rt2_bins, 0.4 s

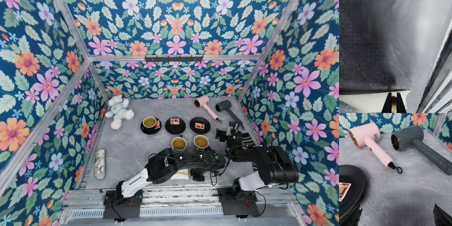R 369 -323 80, 91 -10 -41, -12 -99 -3, 96. L 106 -71 27, 2 27 -96, -100 7 0, 6. Camera -126 67 876, 64 -2 -77, -2 -100 0

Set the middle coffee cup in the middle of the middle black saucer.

0 128 128 128 128 128 128 0 128 128 144 120 129 129 197
